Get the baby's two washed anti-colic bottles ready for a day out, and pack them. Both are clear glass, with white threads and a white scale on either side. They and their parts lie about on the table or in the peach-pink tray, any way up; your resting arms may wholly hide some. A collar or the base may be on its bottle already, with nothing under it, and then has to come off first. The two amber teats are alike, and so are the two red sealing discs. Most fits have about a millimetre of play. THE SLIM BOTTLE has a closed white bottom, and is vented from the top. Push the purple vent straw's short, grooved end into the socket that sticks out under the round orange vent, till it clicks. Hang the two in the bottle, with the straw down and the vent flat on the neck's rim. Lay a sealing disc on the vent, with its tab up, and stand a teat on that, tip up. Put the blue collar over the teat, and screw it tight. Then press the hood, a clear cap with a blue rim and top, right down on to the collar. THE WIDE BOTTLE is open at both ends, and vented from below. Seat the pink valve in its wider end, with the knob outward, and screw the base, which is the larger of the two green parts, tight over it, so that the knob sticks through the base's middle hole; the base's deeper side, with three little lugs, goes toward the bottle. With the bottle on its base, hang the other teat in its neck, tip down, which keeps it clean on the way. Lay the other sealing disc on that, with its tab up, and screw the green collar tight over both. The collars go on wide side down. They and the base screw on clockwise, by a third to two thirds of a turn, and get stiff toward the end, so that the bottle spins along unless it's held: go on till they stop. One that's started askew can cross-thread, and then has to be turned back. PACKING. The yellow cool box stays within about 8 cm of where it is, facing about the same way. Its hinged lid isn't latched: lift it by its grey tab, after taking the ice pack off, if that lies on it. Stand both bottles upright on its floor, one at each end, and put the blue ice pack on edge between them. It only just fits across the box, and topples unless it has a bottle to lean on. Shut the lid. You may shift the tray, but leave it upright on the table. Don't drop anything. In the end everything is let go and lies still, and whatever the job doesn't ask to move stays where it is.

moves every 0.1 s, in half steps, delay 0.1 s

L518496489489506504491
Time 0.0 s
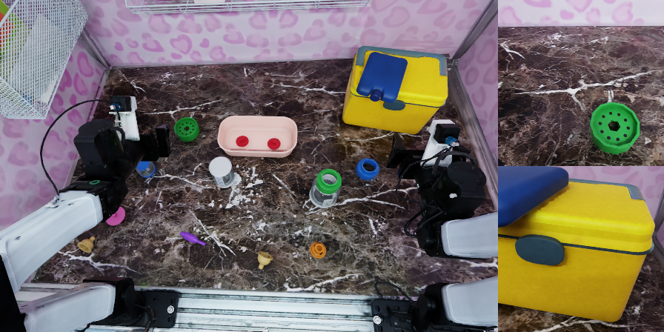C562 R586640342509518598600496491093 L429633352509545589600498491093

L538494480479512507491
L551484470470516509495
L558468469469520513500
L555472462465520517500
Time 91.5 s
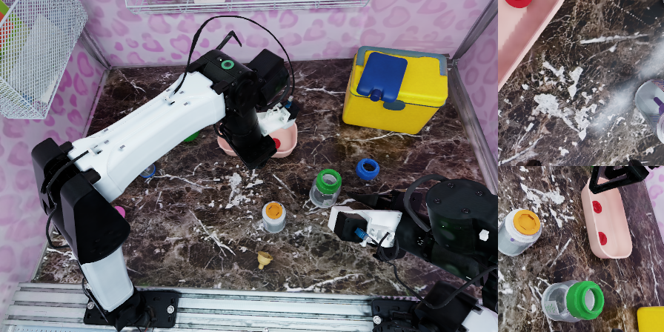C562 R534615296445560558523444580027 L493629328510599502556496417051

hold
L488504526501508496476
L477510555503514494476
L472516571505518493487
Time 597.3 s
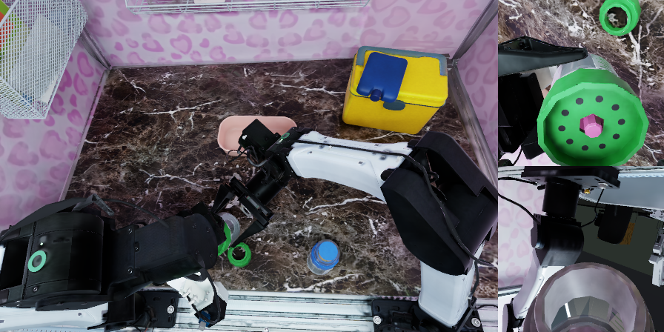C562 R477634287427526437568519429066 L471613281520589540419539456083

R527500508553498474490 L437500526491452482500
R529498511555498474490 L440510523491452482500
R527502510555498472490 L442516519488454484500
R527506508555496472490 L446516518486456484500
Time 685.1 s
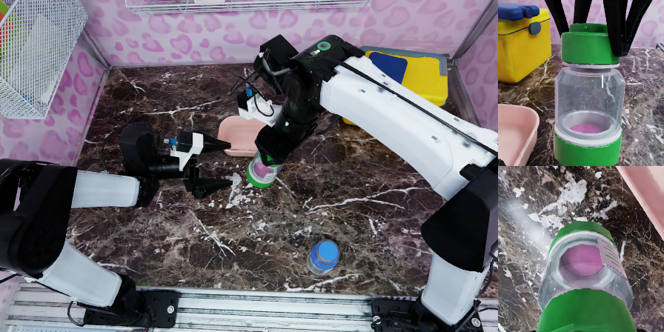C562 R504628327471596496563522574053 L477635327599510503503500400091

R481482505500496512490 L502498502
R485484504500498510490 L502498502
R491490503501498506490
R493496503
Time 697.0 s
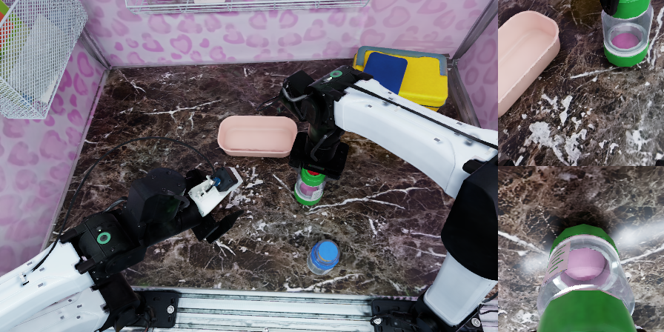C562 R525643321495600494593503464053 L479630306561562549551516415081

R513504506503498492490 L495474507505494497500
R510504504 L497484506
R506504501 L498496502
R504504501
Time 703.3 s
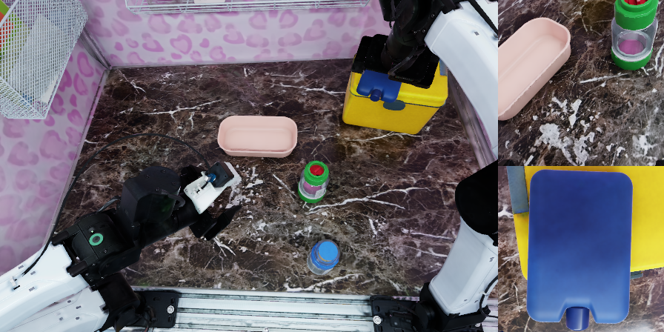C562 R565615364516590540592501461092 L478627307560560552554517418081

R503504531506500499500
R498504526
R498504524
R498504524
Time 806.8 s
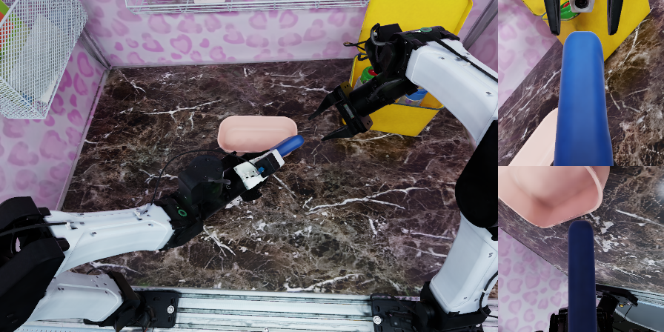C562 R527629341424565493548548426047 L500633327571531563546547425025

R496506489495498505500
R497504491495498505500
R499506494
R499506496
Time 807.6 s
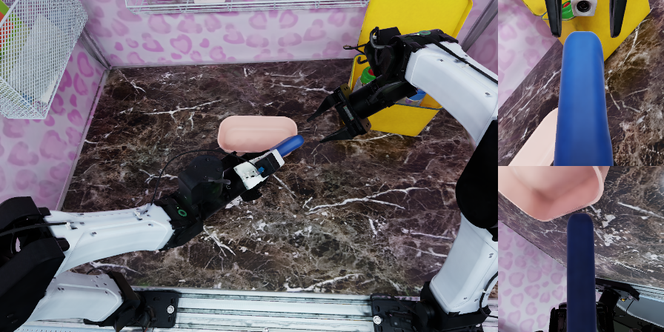C562 R526629340422562492547548426047 L500633327571531563546547425025

R500504500
R500504500
R500504500
R502504502
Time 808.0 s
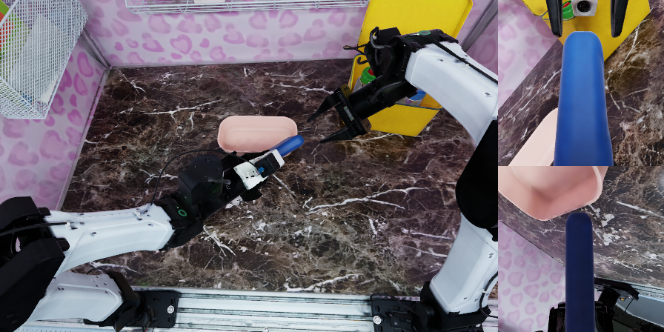C562 R527629340422563491547548426047 L500633327571531563546547425025

R502504502
hold
hold
hold
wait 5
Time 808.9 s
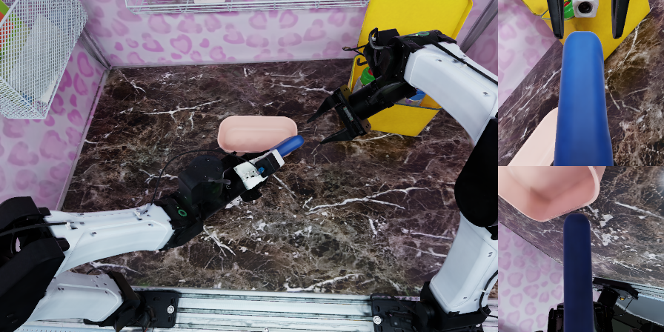C562 R526630340422563491547547426047 L500633327571531563546547425025

R482510501
R465520502504500501500
R469520503
R467526501
R473522506
R481518507
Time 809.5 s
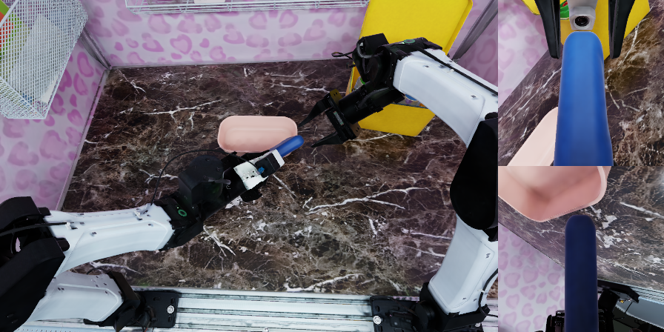C562 R522633339422562490548548427047 L500633327571531563546547425025

R479518505
R481518505
R484520501
R484520501
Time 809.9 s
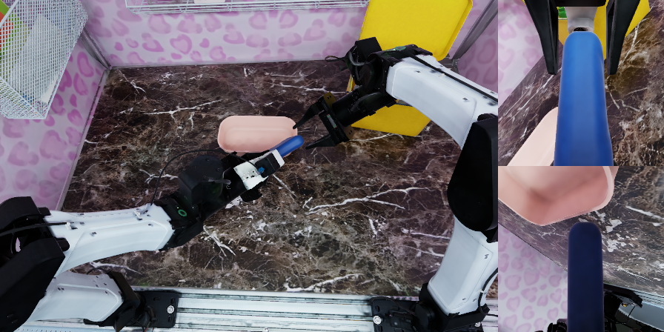C562 R519635339422562491547549427047 L500633327571531563546547425025

R483518503
R483520503
R488518502
R489520502
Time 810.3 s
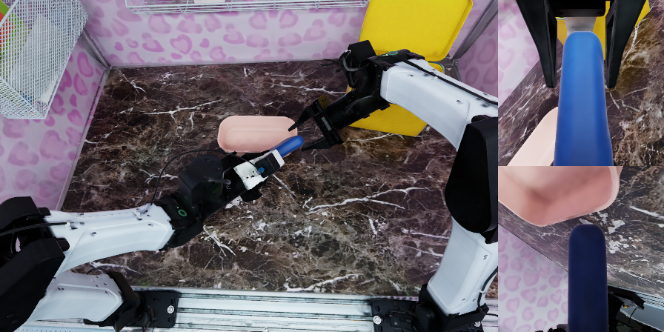C562 R516636339422562491547549427047 L500633327571531563546547425025

R491520503
R493518503
R496516501
R498514502
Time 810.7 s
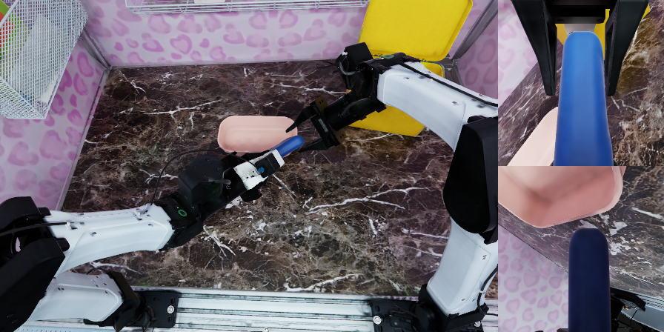C562 R515637339422562491547549427047 L500633327571531563546547425025

R498514502
R498510500
R500506502
hold
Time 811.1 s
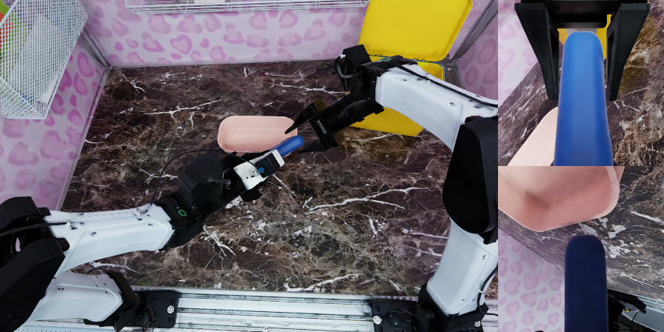C562 R515638339422562491547548426047 L500633327571531563546547425025

hold
hold
R500500498500500500460
R500500498500500500460
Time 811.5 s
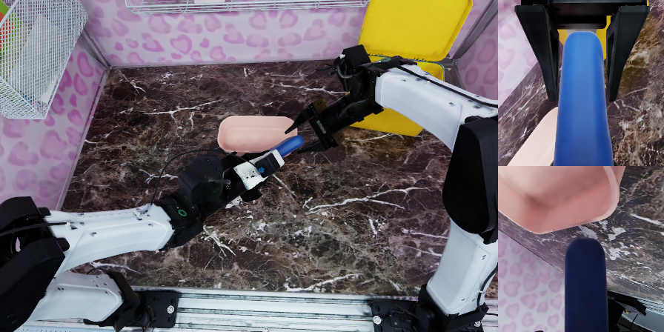C562 R515639339423563492547548426037 L500633327571531563546547425025

R500500498500500500474
R500500500500500500477
R500500500500500500477
R500500500500500500477
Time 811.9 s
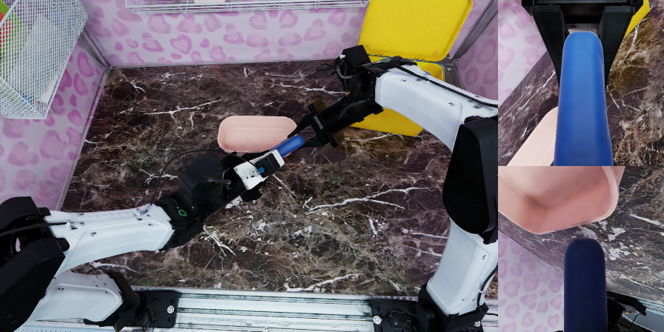C562 R515639339423563492547548426025 L500633327571531563546547425025

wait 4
L500500502500500498526
L500500500500500498526
L500500500500500500522
R496492499 L498512500
R496488499 L498516500495500505500
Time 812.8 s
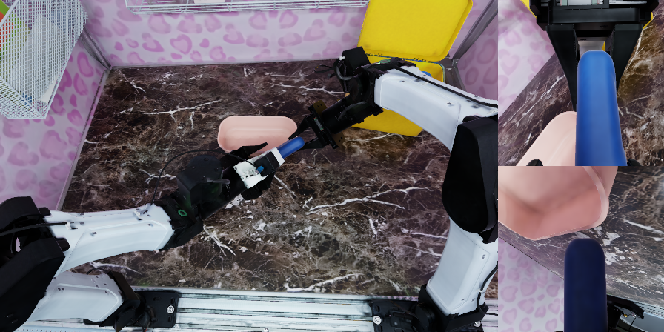C562 R516640339424564492548547426025 L501631328572528564547548426049

R496488499 L498516500495500505500
R496488499 L498514498495500505500
R496488499 L498514498495500503500
R496488499 L498512500
R496488499 L498508500
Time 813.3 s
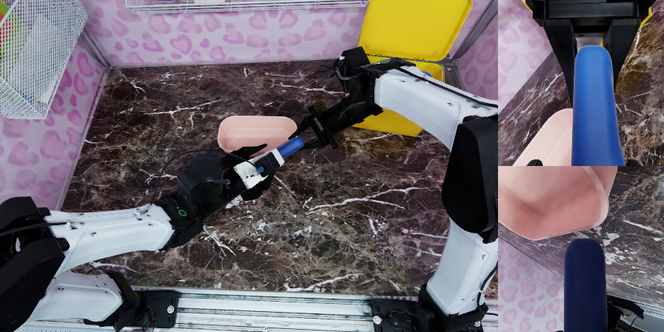C562 R516640339424564492548547426025 L501632327572529563547548425049

R496488499 L500508498
R498490502 L500506498
R498492502 L500504500
R500492502 L500504500
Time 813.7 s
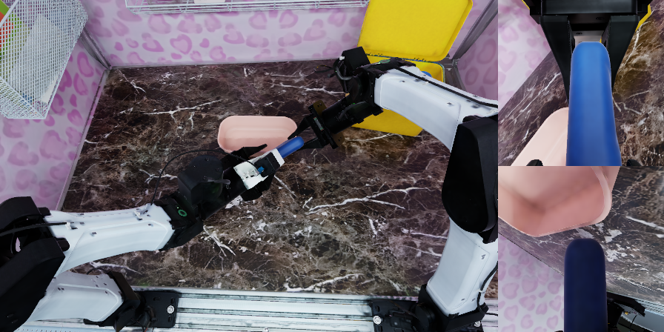C562 R515640339423563491547547426025 L501632327571530563546548425049

R500494502 L500504500
R500494502
R500494502
R500494502
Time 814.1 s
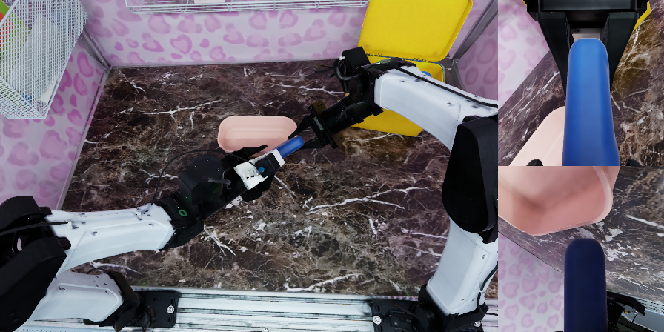C562 R515640339423563491547547426025 L501633327571530563546547425049

R500494502
R500494502
R500494502
R500496502
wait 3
L481494481
L461486463
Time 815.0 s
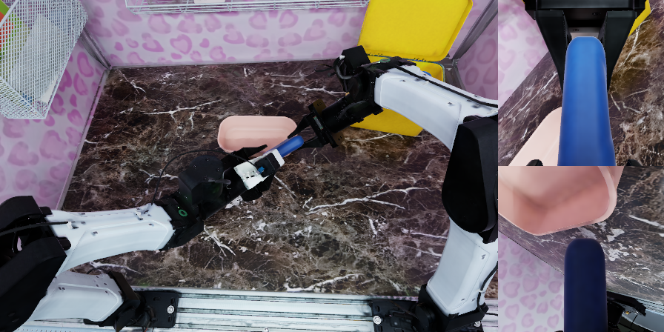C562 R515639339423563492547548426025 L500633327571531563546547425049

L442476446498500502500
L437464441498500502500
L456476458
R518486503513498494490 L456500460488498512500
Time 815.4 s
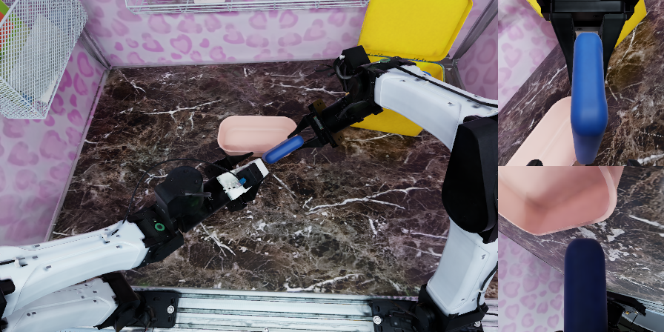C562 R515639339423563492547548426025 L492627320572528564547547426049

R537474510524496490490 L452518456478498521500
R555462513537494482490 L444518448471498528500
R568462515542494476490 L440514448467496531500
R576466516545492471490 L447520455462496534500
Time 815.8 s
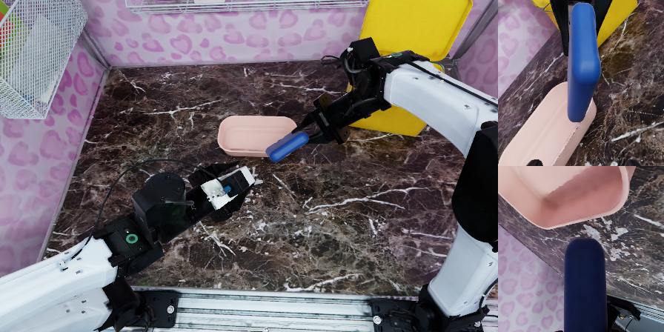C562 R518633340424565497549555433025 L486625314570537561544544422049

R581472513544490467490 L452524458462496534500
R584474509545490463490 L459526465469496529500
R588472508543490460490 L464524472476496524500
R590470504543488458490 L473514481485498516500
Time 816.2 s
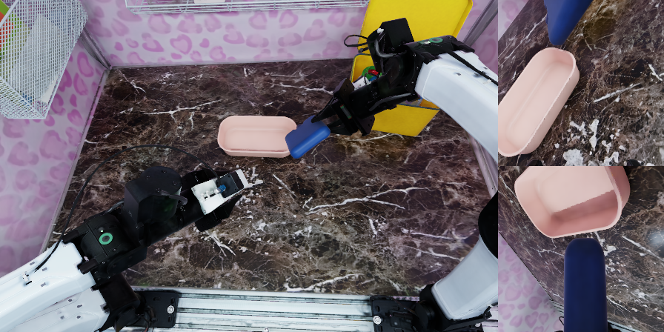C562 R529626342431572510558563448025 L481627309563555554540537416049

R593470503542488456490 L484500489494498509500
R593470501540488454490 L490490496
R596470497538488451490 L494482499
R571484501528492462490 L496478501
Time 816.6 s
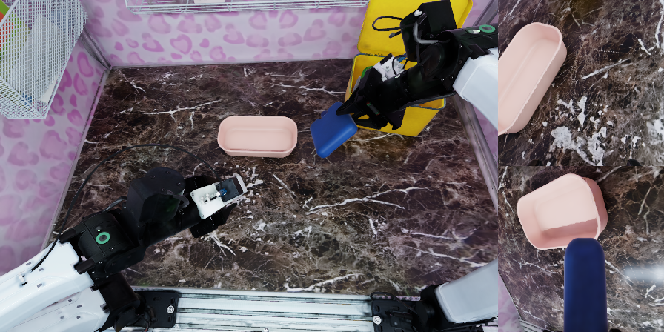C562 R541618341443579523571562465025 L479630307559563551537534414049

R573482498526492462490 L498476502
R578480496525492457490 L499478504
R567488499520494463490 L499488504
R574480496523494459490
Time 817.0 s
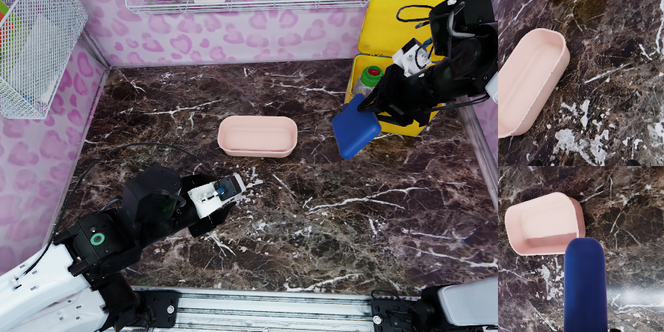C562 R550612339453582531580555477025 L479627307560561552538535414049

R579474490523494455490
R570482495518496462490
R575476490521496459490
R579474486521494455490
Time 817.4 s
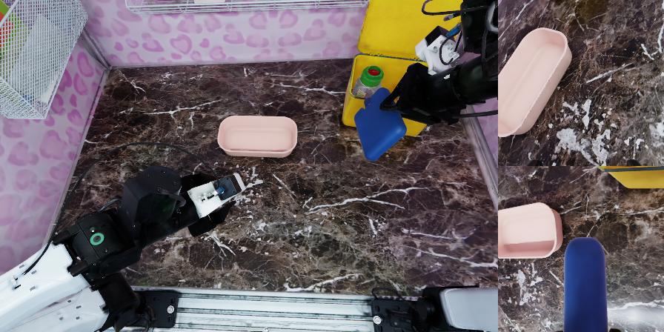C562 R558607336463584539588545486025 L478627307560561552538535415049

R570482491517496458490
R575478486516498454490
R580476483514496450490
R573482489511498457490
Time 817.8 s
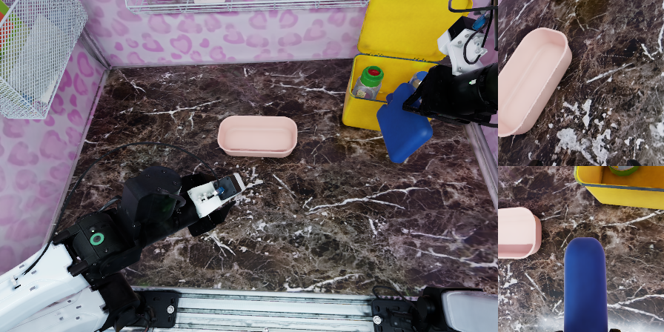C562 R566602331474585545594532493025 L478627307559561552538535415049

R575478500513500458490
R573478512513500456490
R571484540511500457490
R567486563508502461490
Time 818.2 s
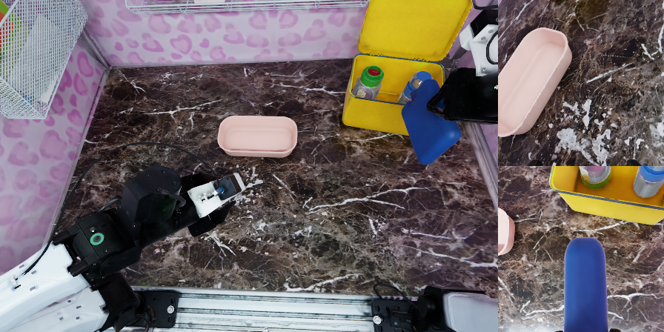C562 R574597329486585550598518498025 L478627307559561552538535415049

R556500590505502470490
R548520607502504476490
R541530610501506482490
R536530613503506484490
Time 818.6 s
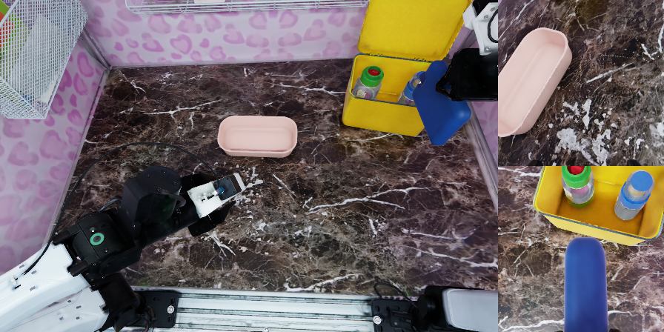C562 R578596338491586551600510501025 L478627307559561552538535415049

R533524619507506485490
R531524621508506485490
R527522596508508485490
R528530592508508487490
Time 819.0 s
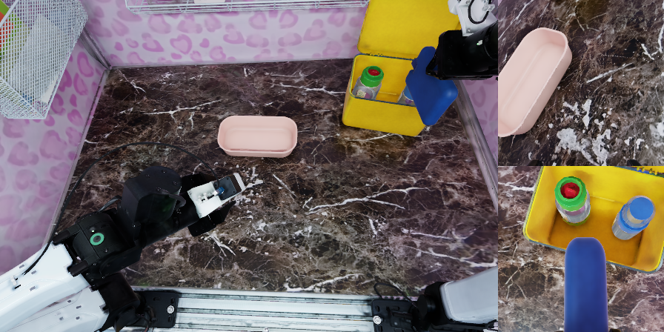C562 R579599352492586550600509501025 L478627307559561552538535415049

R527534596508508487490
R527538612508508487490
R525536595506508487490
R522542593506508489490
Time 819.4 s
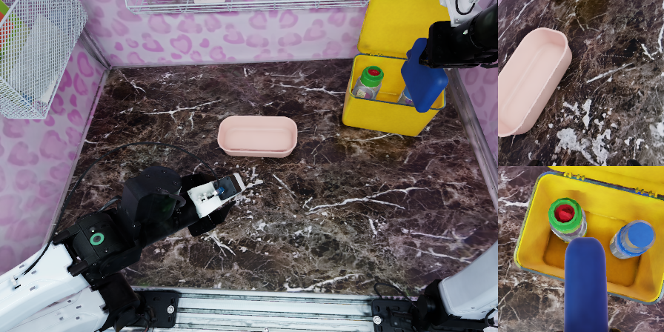C562 R580603362493586551600508501025 L478627307559561552538535415049

R520542588506506489490
R521542595508508489490
R521542582506508489490
R521542570506508489490
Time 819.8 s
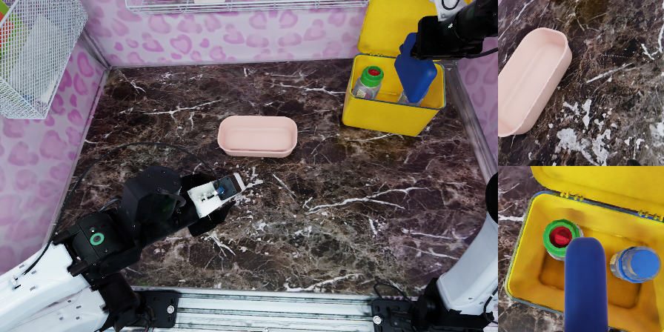C562 R581608372493586551600508501025 L478627307559561552538535415049

R520536562506508489490
R520530562508508489490
R521530560508508489490
R519532556506508489490
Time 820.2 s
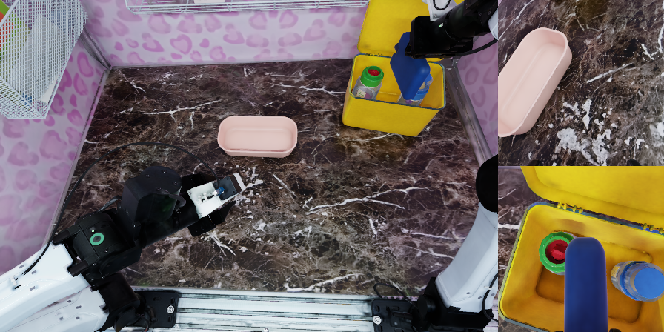C562 R581611377493586551600508501025 L478627307559561552538535415049

R519530548504508488490
R519528548504508488490
R519528544504508488490
R519532544504508488490
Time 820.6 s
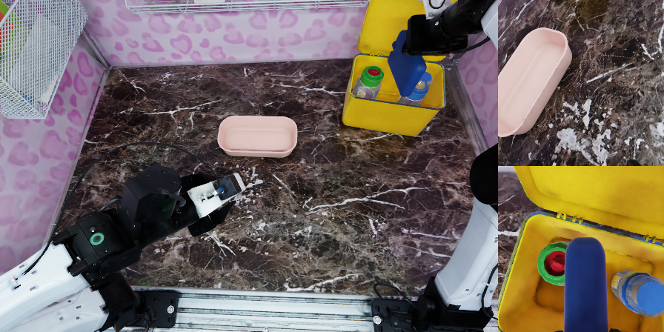C562 R581613380493585551600508502025 L478627307559561552538535415049

R520534540504508488490
R520530538504508488490
R521526536504508488490
R521524534504508488490
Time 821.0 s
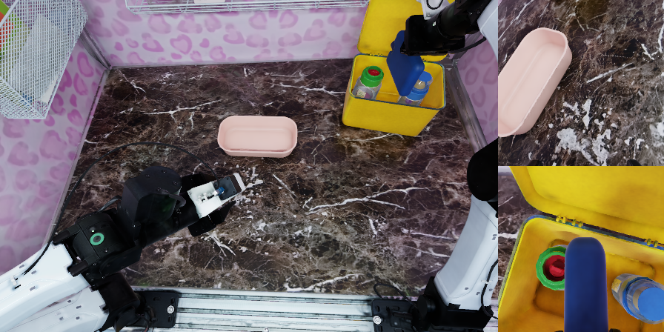C562 R581614381493586551600508502025 L478627307559561552538535415049

R521524534504508488490
R519524531504508488490
R518522527504508490490
R513512518503506494490
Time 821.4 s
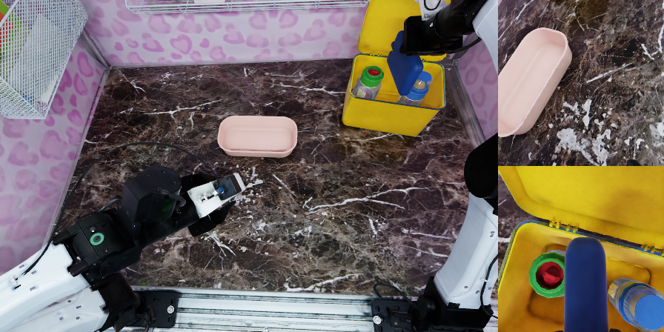C562 R582616384496586552600505500025 L478627307559561552538535415049

R509502509503504496490
R505498505
hold
hold
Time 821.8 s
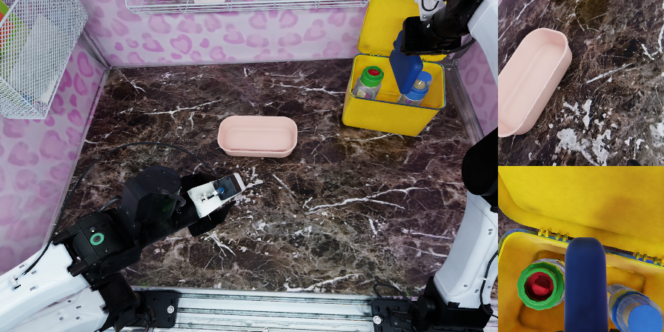C562 R583617386499585553600502498025 L478627307560561552538535415049

hold
hold
R494504497
R490508496
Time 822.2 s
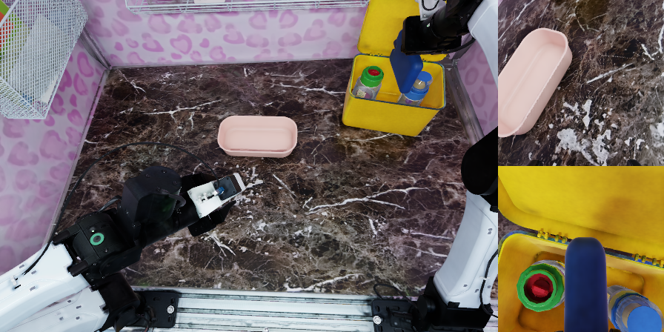C562 R583617386499585553600502498025 L478627307560561552538535415049

R490520496500502502490
R488530496
R493542493
R497534493
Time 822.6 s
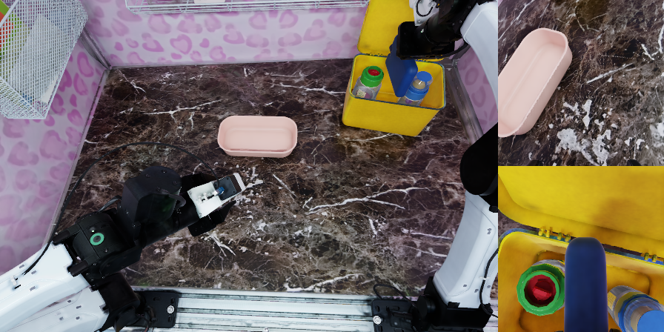C562 R582622386498586551600503498025 L478627307560561552538535415049

R499526496506500499490
R498520498508500499490
R498512498511500498490
R498508498512500500490
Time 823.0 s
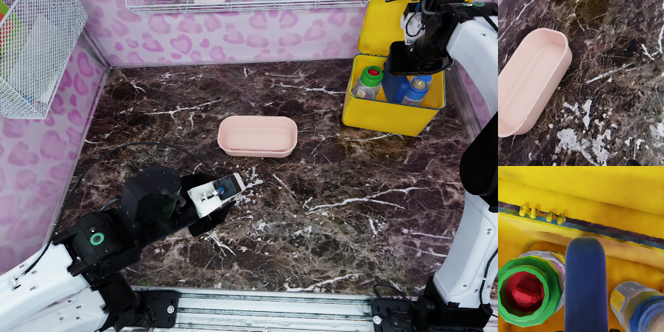C562 R582634385499588548600503497025 L478627307560561552538535415049

R496510497512498500490
R496512497512498500490
R496496499512498500490
R498492500512502498490
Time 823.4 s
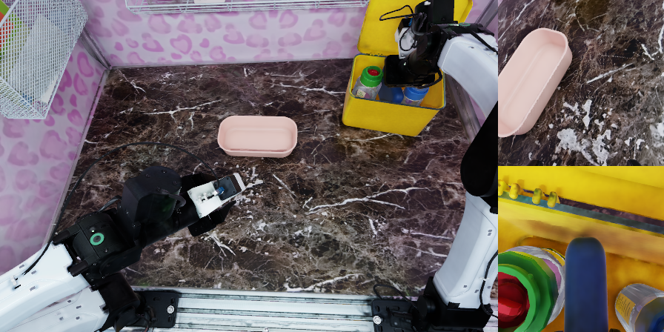C562 R582642385499588548600503497025 L478627307560561552538535415049

R498488500512506498490
R498492498511508498490
R501492496509512495490
R503490494507514495490
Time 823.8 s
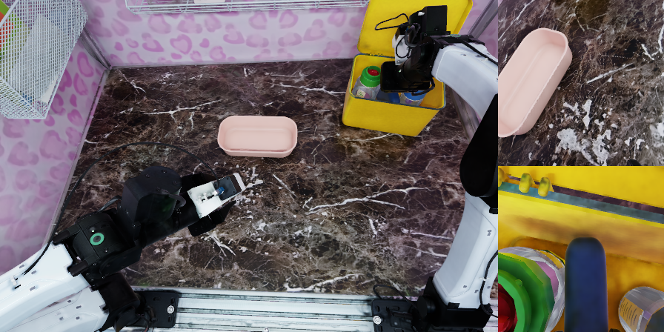C562 R582646385501587550600502494025 L478627307560561552538535415049

R505490495507516493490
R507492495507518493490
R509492495505516495490
R509494493505516495490
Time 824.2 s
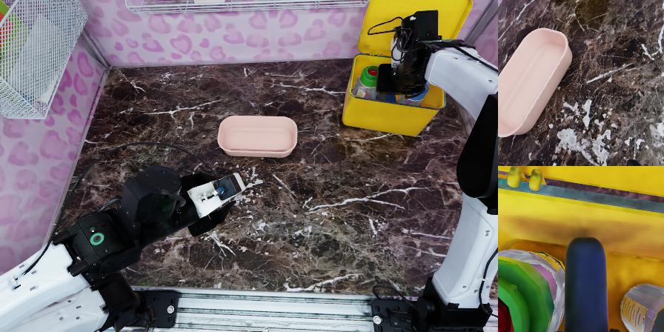C562 R581648385506586550599500488025 L478627307560561552538535415049

R511498494505516495490
R511498494503512494490
R511496494503510494490
R511494494503506494490
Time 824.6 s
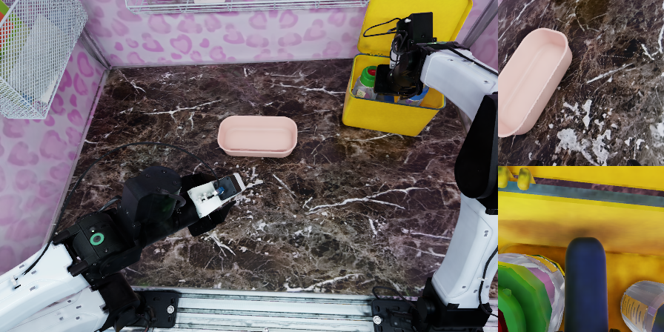C562 R581648385510586551598499483025 L478627307560561552538535415049

R511494494503506494490
R511494494503504496490
R511494494503504496490
R509492495
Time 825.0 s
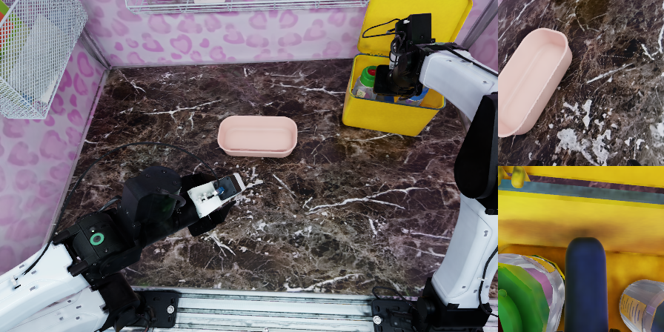C562 R582649385511586550598498481025 L478627307560561552538535415049

R505488497
R503488496
R503488496
R500488498
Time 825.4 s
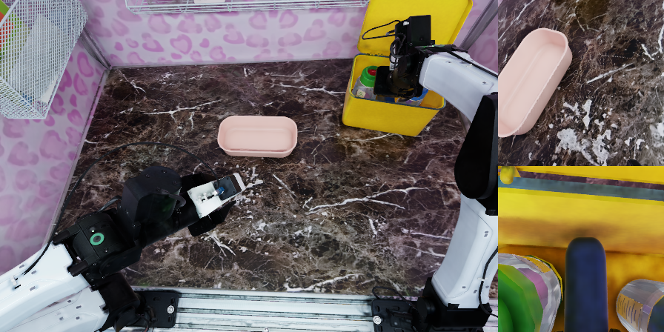C562 R582649385513585551598497480025 L478627307560561552538535415049

R498490498
R496494497
R498498498
hold
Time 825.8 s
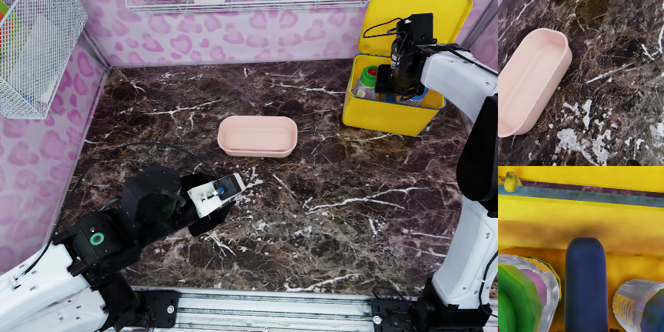C562 R582647384513585552598497480025 L478627307560561552538535415049

R498504500
R496504499
R496504499
R498504500
R498504500
R498504500
R496504499
R498504500
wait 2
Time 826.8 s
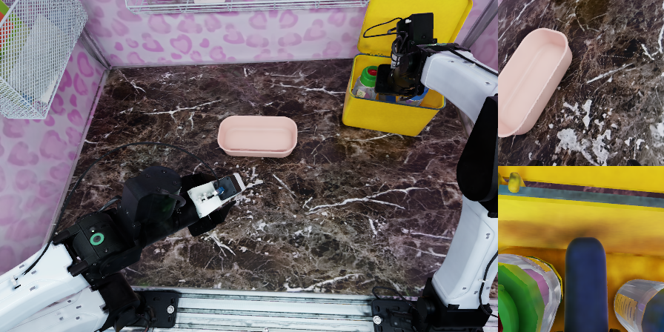C562 R582647384513585552598497480025 L478627307560561552538535415049

R500506500
R500508500
R500512498
R500516498
R500520498
R500520498
R500522498
R500522498
